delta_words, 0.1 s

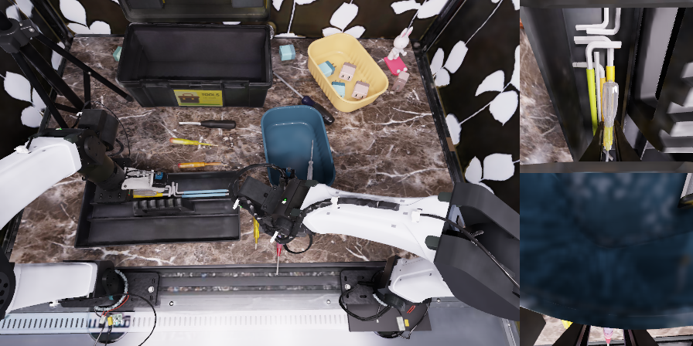R 71 681 147, 1 99 14, 99 0 -11, 36. L -300 671 217, 1 100 -1, 5 -1 -100, 14. Camera 700, 3 93 38, 100 -3 0

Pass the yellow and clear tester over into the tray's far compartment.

R right 3 down 5 near 2 tipaway 0 open 1 L away 3 tipaway 1 close 14
